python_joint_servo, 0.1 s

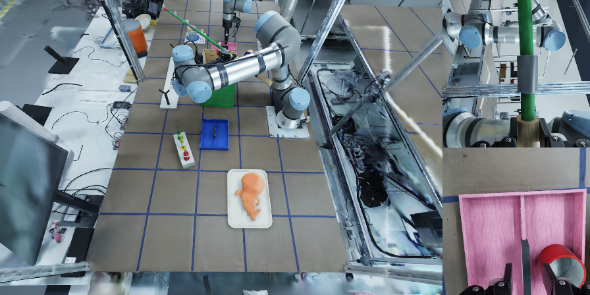R joints 74 -95 133 -130 -89 -194, 398 -345 93, 0 0 -100, 4 100 0, 32. L joints -65 -117 -67 -175 74 91, 386 326 428, -74 -67 -1, -2 0 100, 24. Camera 455 1131 1014, -2 -48 -87, -100 -1 3
right.servo_j([1.294, -1.662, 2.328, -2.271, -1.559, -3.379])
right.gripper.move(0.032)
left.servo_j([-1.128, -2.042, -1.168, -3.061, 1.289, 1.592])
left.gripper.move(0.024)

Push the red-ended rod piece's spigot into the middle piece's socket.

right.servo_j([1.296, -1.661, 2.325, -2.271, -1.559, -3.378])
left.servo_j([-1.150, -2.030, -1.161, -3.009, 1.305, 1.587])
left.gripper.move(0.000)
